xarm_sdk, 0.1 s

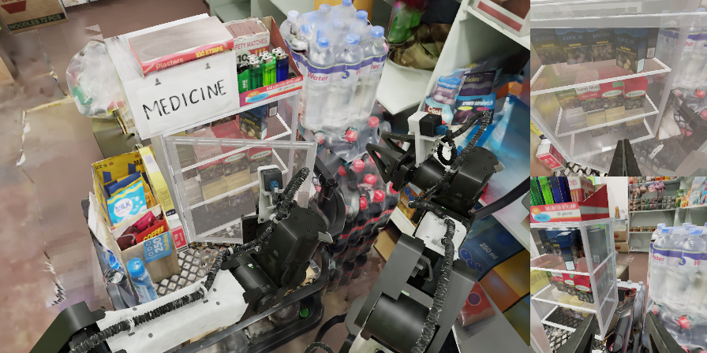R 329 -388 293, 91 42 1, 42 -91 -4, 46. L 301 -140 259, 98 -9 -18, -10 -99 -2, 0. Camera -127 -4 855, 60 -20 -77, -30 -95 1
right.set_servo_cartesian([329.0, -388.5, 292.7, -73.5, -87.4, -81.8])
right.set_gripper_position(414)
left.set_servo_cartesian([300.8, -140.1, 258.9, -172.4, -79.3, -13.1])
left.set_gripper_position(0)

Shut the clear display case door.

right.set_servo_cartesian([318.9, -393.5, 301.5, -111.0, -89.3, -44.7])
right.set_gripper_position(413)
left.set_servo_cartesian([300.9, -139.9, 259.1, -172.7, -79.4, -12.8])
